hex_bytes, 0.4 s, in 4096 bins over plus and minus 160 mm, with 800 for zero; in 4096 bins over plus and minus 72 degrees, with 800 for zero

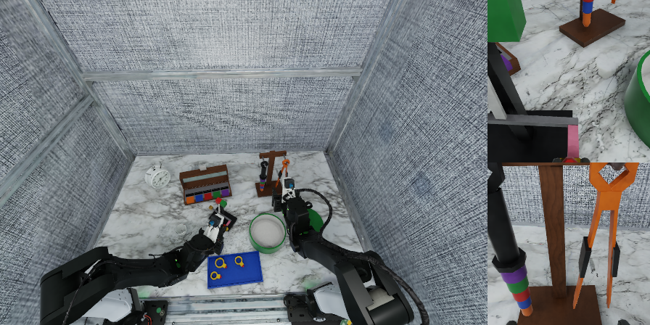R 146 684 448, -12 23 97, 99 1 12, 62. L -90 750 315, 48 39 79, 85 1 -52, 12. Camera 846, -1 76 66, 100 1 0

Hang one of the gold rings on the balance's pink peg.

97D59491086B8177D25318098007F8800800800FFF
